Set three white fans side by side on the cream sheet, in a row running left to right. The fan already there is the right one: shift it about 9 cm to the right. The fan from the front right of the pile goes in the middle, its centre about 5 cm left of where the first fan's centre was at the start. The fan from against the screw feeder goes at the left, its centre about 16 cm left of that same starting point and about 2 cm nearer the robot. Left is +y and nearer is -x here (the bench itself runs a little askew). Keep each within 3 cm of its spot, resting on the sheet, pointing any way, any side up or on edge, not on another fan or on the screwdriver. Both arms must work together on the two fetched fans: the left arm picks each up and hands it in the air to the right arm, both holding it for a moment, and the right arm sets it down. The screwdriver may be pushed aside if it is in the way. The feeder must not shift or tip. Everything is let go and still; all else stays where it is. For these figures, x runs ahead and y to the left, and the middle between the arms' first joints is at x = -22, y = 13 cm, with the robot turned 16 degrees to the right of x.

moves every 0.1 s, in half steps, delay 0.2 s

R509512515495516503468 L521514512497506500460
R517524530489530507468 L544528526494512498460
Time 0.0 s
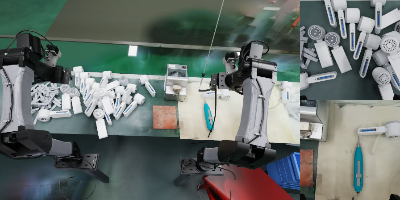C557 R578641362502589546600498500092 L398644367502589545600501494092

R524534540487544510483 L562542535491518498462
R529534547488552508500 L565548540491518498483
R530526548493556505500 L563546536493514499491
R532520549496558502500 L563542534493514499500
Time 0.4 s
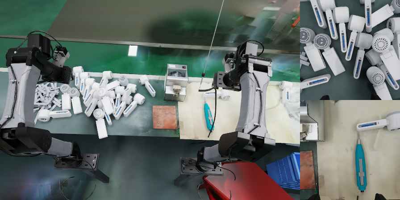C557 R580648365502593538599502489061 L405648370507591542599499485041

R532522549496560499500 L567542529494512501500
R532526549497562497500 L567544526493512502500
R532530547497562495500 L567546519493512502500
R530532545498564493500 L569546517493512502500
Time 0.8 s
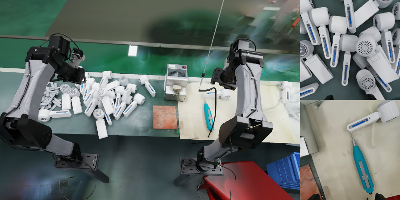C557 R583654372508595530593503464061 L417655375512593536597498474036

R532532547499564492500 L568546512493512502500
R532534547500564490500 L570548509495512503500
R530536545502564488500 L569548505495512503500
R530538543503564487500 L568548502493512505500
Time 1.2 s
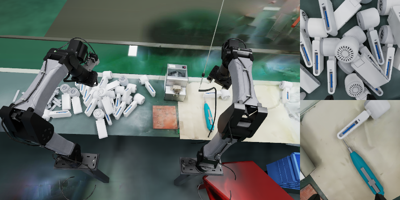C557 R586662378516596521580500440061 L429662376514594530594497465036

R528538541504564485500 L567548498493512505500
R528540541506564484500 L568550493493512505500
R527542540508562481500 L565552486493512505500
R525544539508562478500 L567550485495512506500
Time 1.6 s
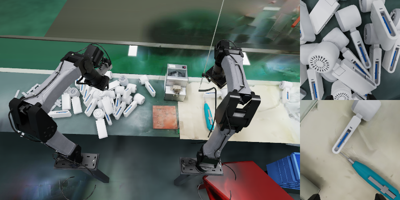C557 R588670384524596514560497420061 L441669375515596525590497456036

R524544537509562476500 L565550481495512506500
R524544537510560475500 L563550480495512506500
R524542530512558473500 L557550477495510506500
R522536523510552475500 L548544480496508507500
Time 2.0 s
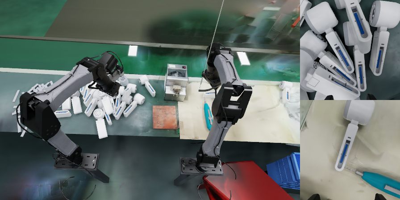C557 R589680390533594507536495407061 L452677372516597520585497448036

R520528519509544476500 L539538480496506507500
R518512512508532481500 L522526489498502506500
R517500504506520484500 L516524490498500506500
R514492499503512487500 L512524489498500506500
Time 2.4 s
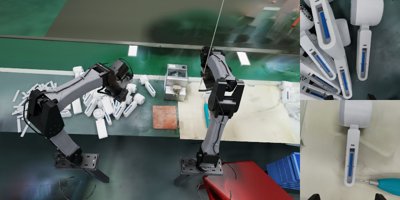C557 R590687394541591503514498401061 L461682368515597517581498442036

R513492497499506489500 L513524487498502506500
R512492495496504489500 L513524487498502506500
R512492495496504489500 L510522490498502506500
R509494495496502492500 L510522490498502506500
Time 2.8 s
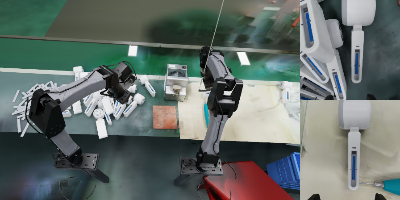C557 R590688395543590504508500400061 L464684366515597517580498440036

R505500491494502495500 L509522489498502506500
R502504488493500496500 L507522488496502507500
R500504490493500499500 L504518493498500506500
R499502492 L499516494498498506500
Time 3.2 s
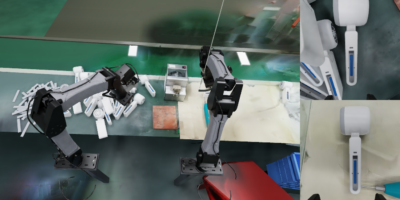C557 R591686395547588504506501400061 L466686365515598516579498439036

R499500494 L497512497
L495512496
L495512496
L495512496
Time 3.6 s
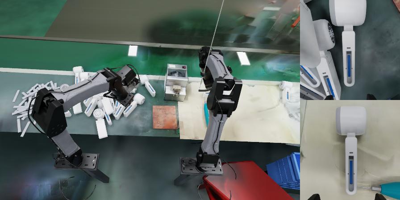C557 R592687394547588501506498400061 L467686365514598516579499439036

L497510497
L497508497
L497504497
hold
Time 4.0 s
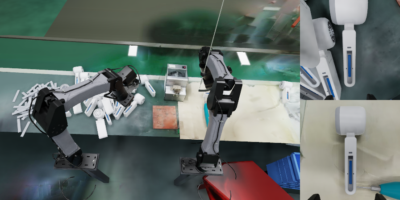C557 R592687394547588501506498400061 L466687365513598516579500439036

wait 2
R516520500 L503528500
R533542498 L504558501
R542564499 L507582504
R551576498 L512586510
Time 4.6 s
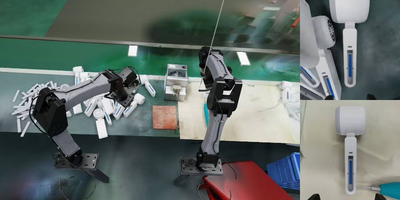C557 R592687394547588501506498400061 L466690364511598515579500439036

R546576507504496501500 L517576517505498494500
R540576515507494501500 L522566521508498491500
R532574518507494501500 L521548522508500491500
R527574517504494501500 L519534518508500494500
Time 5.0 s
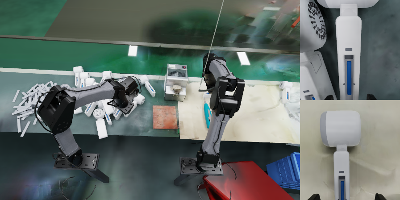C557 R599697392547588498504496400061 L465705362508599512580500439036

R521564515504494501500 L517516517508500494500
R515552510504494501500 L513504513505500494500
R509536508503496503500 L510500510504500495500
R505524507 L506500508
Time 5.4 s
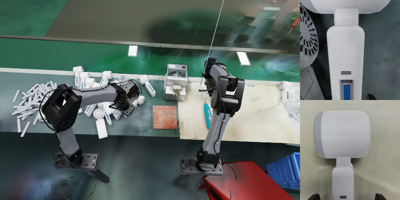C557 R603706393548588500505497400061 L466711364510599514580500440036

R505520504 L505500507
R503518503 L503500505
R503518503 L502500504501500498464
R503518503 L502498504501500498464
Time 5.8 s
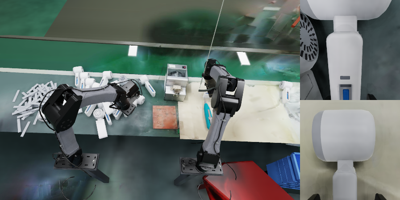C557 R604707394548588501505498400061 L467711364511598515580500439036

R500516500500496503460 L502498501501500498481
R497514497500498503460 L502498501500500497480
R496508499500498503460 L502468501498500496480
R497502500500500503478 L503438500
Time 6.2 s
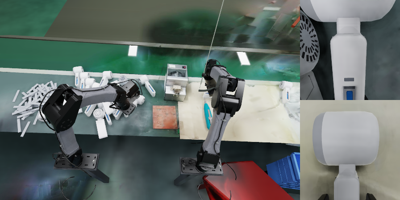C557 R605709394548588502506499400032 L467711365511598515580500440021

R497504497499500502479 L506430499
R497502497499500502479 L519408508501492480490
R496502499 L534392515501486464490
R506474502 L544398518503480456490
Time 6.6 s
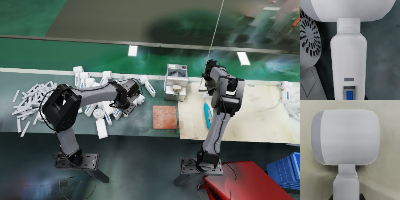C557 R604709394548588502507498400022 L467708364510599514580500440021

R516446506 L556406523504476451490
R521432506 L558424521506480455490
R544426513 L570430529505478450490
R560432513 L579428536509474442490
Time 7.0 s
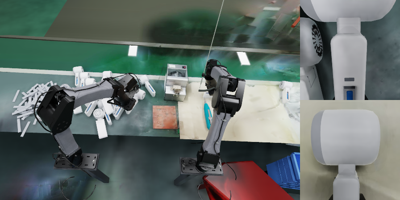C557 R605708394546589502507498400022 L470701365521597514585489448021

R575448515 L586426540508472437490
R582464513 L588426538508472434490
R577490514 L586424534506474433490
R568506515497496497490 L586420531506476430490
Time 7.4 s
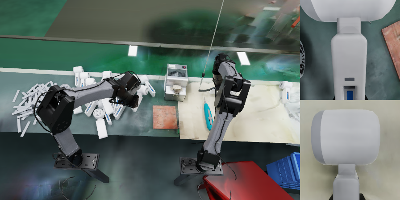C557 R615701397546589503505500400022 L479699368537591517587473459021

R545520514 L587410530506478427490
R530526517503496497490 L588400525504482426490
R518516522507496495490 L588388523504486423490
R511512522508498494490 L586380519505488421490
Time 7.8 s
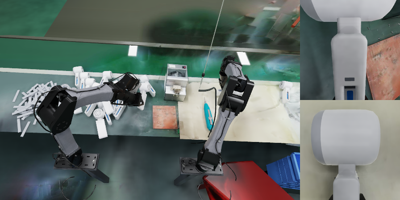C557 R624706396544590498505495400022 L488699370554582521584452474021

R509504515506498492490 L579374511502492422490
R509502515506498492490 L575368507502494422490
R509502515507500495490 L571356499501500420490
R509500515507500495490 L567350490501502420490
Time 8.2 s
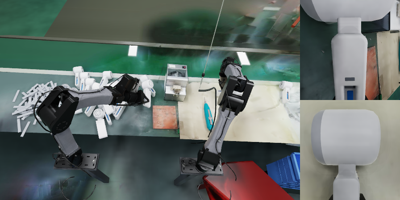C557 R625708397545589499507495400022 L496695372571566524570430487021

R509500515508500496490 L554364490506506435490
R509500515508500496490 L546360481506510435490
R509500515507500498490 L543356473506514433490
R509506515507500498490 L537350461501518429490
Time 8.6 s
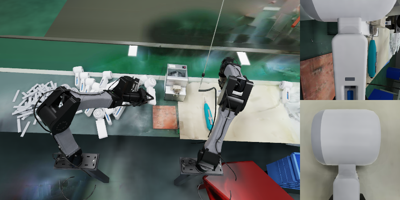C557 R625709397545589499507495400022 L503689371584549523551414496021

R509506515507500498490 L531362466507516441490
R509512515507500498490 L527354460508518439490
R510512513507500498515 L519350448508522437490
R509512515507500498515 L513344433503528433490
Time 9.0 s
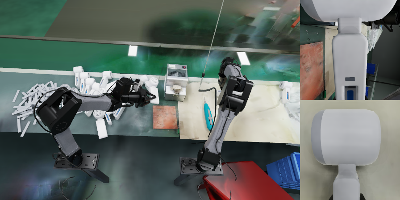C557 R625709397546589499507495400022 L507682368593532519532405504021

R510510513507500498514 L509360445509524442490
R505470507 L509372461516520456490
R500436503 L506388474521514465490
R500418503 L503404477522512474490
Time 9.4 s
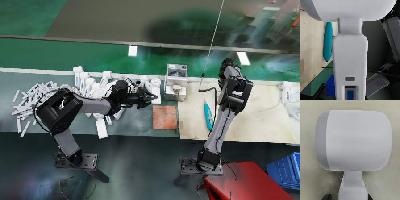C557 R626711399546589501507498400036 L509675362598515512514402511021

R498392499 L504412480522510477490
R495380491 L502418481522508479490
R490370481503500500500 L503424484521506481490
R490384484 L500444490517504486490
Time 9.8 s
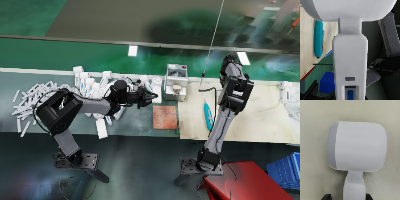C557 R626705400546589501507498400036 L509670361599509510508401510021

R478376482513500503500 L503468497512502492490
R468370482519498508500 L503490503505500497490
R460360483525498510500 L502500504
R449356487537496515540 L502500504
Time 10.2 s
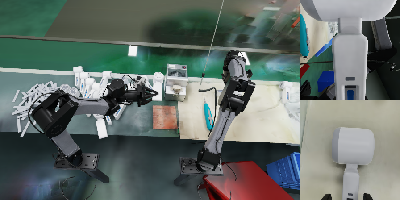C557 R625696399544590502507499400036 L509662359600501507501400502021

R436364489543496520540 L502502504
R445396488534496518521 L502502504
R438414493538496520500 L502502504
R430424500542494524500 L502502504
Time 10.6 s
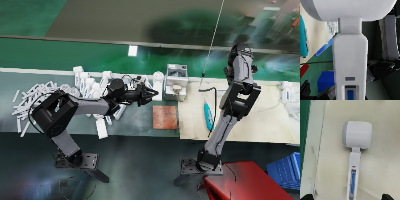C557 R619680397537591516510513401076 L509661359600501507501400501021

R419424501548492527500 L502502504
R416406508558490527500 L502502504
R414400517562488528500 L502504504
R408404520564486529500 L502504504
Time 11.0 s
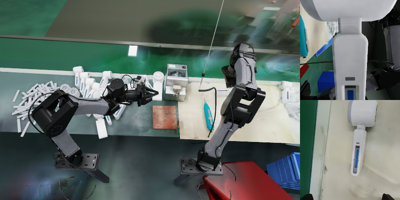C557 R610676394525592529512527404076 L510661359600501507500400501021

R404412525564482529500 L500506503
R399418526562480528500 L500506503
R394416525562476528500 L500508503
R394410525564476529500 L502508501
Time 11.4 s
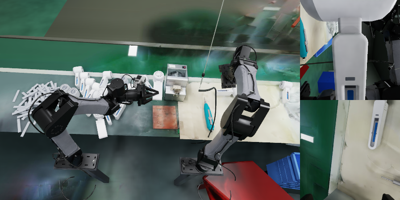C557 R599671394511586550513549414076 L510661359600500507500400500021

R393410521564474529500 L502508501
R392408518564472529500 L502506501
R389412512562468528500 L500506500
R389410510561466527500 L500506500
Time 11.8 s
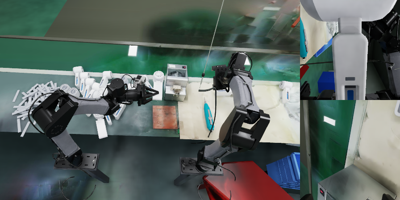C557 R584669394493574567514567427076 L510661359600500507500400500021

R417414510550474521500 L500504500
R418412502549474522500 L500504500
R413416496549470522500
R421424489544474518500
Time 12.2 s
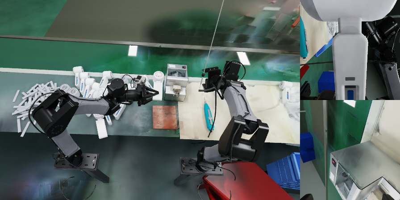C557 R571667394476559577514580442076 L510661359600500507500400500021

R416422483544470518500
R412420477546468520500
R422424478542472519500
R418426471542468519500
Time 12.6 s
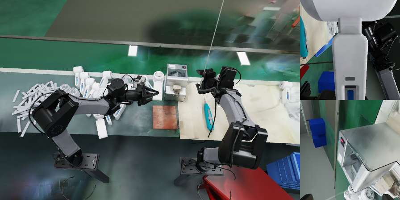C557 R561666392462547580513588454076 L510661359600500507500400500021

R415426464543466520500
R422428462540468517500
R420430455540466517500
R420428450543464517500
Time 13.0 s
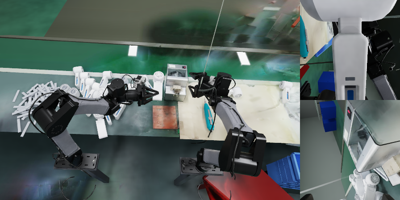C557 R550666387449536578511593465076 L510661359600501507501400501021

R424434448540464517500
R424436441539462516500
R430436437539462516500
R431438433537464515500
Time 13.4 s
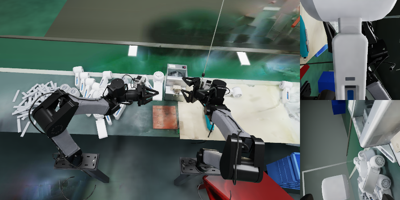C557 R540667380436524573508597475076 L510661359600501507501400501021

R448438450532472511500
R457438455531476510500
R465442458528478510500
R463450454526478509500
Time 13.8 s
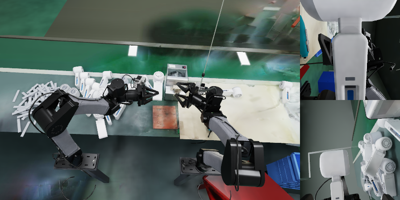C557 R532666373426515565506599485076 L510661359600501507501400501021

R466452456522478508500
R469452462522480508500
R474452466521482506500
R475456467521484506500
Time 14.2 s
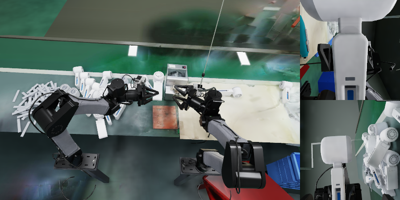C557 R529666369421510560504599490076 L510661359600501507501400501021

R477456468519486505500
R477456468519486505500
R477456471518486507500
R481458476516488506500
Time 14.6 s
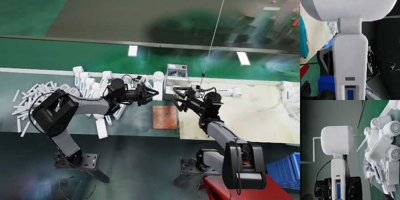C557 R527666366418507557504600493076 L510661359600501507501400501021

R485460480515490504500
R487460484515492504500
R489460485513492503500
R489462485512492505500
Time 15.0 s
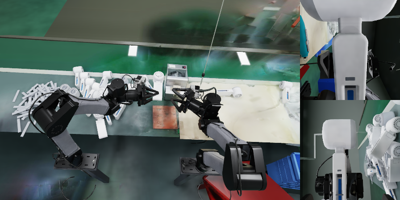C557 R526665364417505555503600495076 L510661359600501507501400501021

R489462485512492505500
R492466488510494503500
R494474492509496502500
R497484497
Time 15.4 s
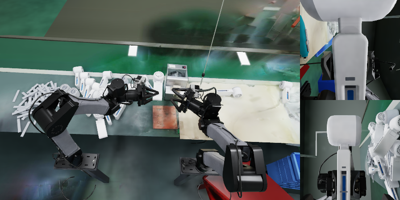C557 R525663363416503554502600497076 L510661359600501507501400501021

R499492502
R500494503
R502496504
R502496504
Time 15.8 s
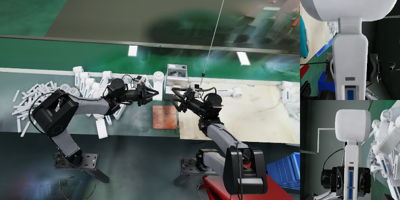C557 R524661362415501552501600500076 L510661359600501507501400501021

R502496504
R502496504
R502496504
R500498503
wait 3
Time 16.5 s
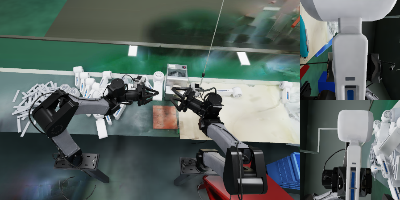C557 R524660362415501552501600501076 L510661359600501507501400501021

R479504519496500499500
R457508537493500499500
R441512547493502499500
R449512549494508498500
R465506546497512500500
R476500542500514500500
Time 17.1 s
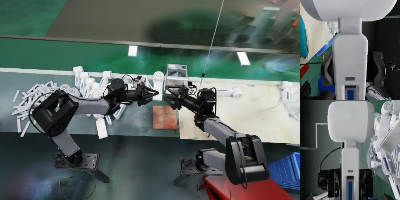C557 R515662365412503547502600497076 L510661359600501507501400501021

R478500536502514501500
R482500529500512500500
R486500527502512501500
R490498525502510501500
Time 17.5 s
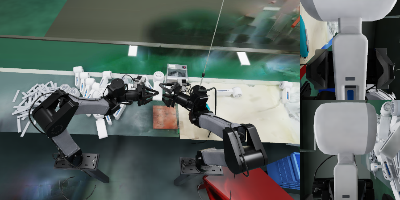C557 R509662369412504547502600495076 L510661359600501507501400501021

R491502524500510500500
R491502521500510500500
R489500520500510500500
R493502518500508500500
